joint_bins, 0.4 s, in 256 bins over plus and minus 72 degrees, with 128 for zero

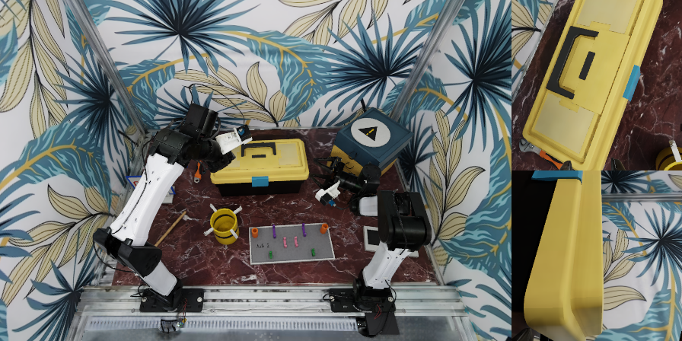R joints -5 104 40 66 -66 -90, 395 -177 179, 46 89 0, -1 0 100, 93. L joints -27 93 114 -72 9 40, 344 103 336, 47 -41 -78, -86 -40 -30, 23. Camera -146 11 974, 56 2 -83, 0 -100 -2

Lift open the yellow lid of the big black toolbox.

129 129 129 129 129 128 255 128 128 128 128 128 128 65
